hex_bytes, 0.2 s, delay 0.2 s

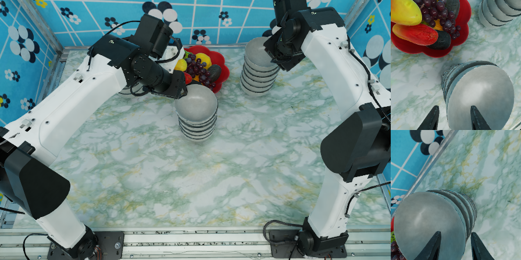R 248 516 502, 17 85 50, 64 29 -71, 37. L -52 515 379, 38 87 30, 89 -26 -38, 38. Camera 711, -1 89 45, 100 1 0

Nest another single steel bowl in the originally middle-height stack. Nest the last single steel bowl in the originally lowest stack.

7E994F75880080080097974D6CD72C8097DA7EF973
